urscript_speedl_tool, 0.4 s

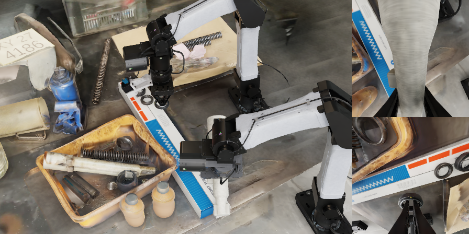R -47 948 1009, 1 100 0, -13 0 99, 10. L 111 941 745, 4 84 54, 100 -3 -2, 44. Camera 1058, 0 71 70, 100 0 0

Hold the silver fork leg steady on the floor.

speedl(in_tool([0.000, 0.000, 0.000, 0.00, 0.00, 0.00]), a=5) # right
rq_move(190) # right
speedl(in_tool([0.020, -0.005, -0.008, 0.02, 0.09, 0.01]), a=5) # left
rq_move(255) # left
